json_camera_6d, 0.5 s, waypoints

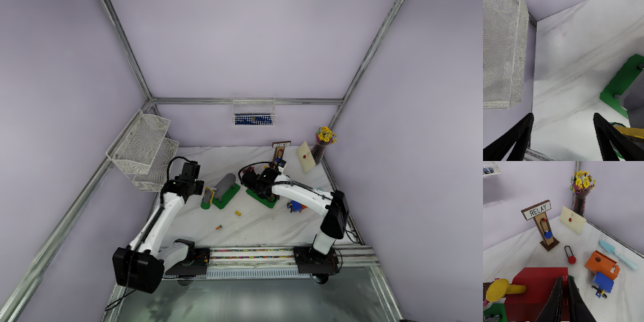R 179 76 776, 51 -24 83, 81 47 -36, 6. L -264 118 792, -30 6 95, 93 22 28, 85. Camera 892, 1 -63 -77
{"right": {"position": [0.179, 0.076, 0.776], "rotation": [0.303, -0.850, -0.431, 0.808, 0.469, -0.357], "gripper": 0.006}, "left": {"position": [-0.264, 0.118, 0.792], "rotation": [0.189, -0.974, 0.125, 0.934, 0.217, 0.283], "gripper": 0.085}}

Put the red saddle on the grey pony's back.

{"right": {"position": [0.151, 0.057, 0.745], "rotation": [0.184, -0.913, -0.364, 0.936, 0.276, -0.219], "gripper": 0.000}, "left": {"position": [-0.264, 0.118, 0.792], "rotation": [0.189, -0.974, 0.124, 0.934, 0.217, 0.283], "gripper": 0.085}}
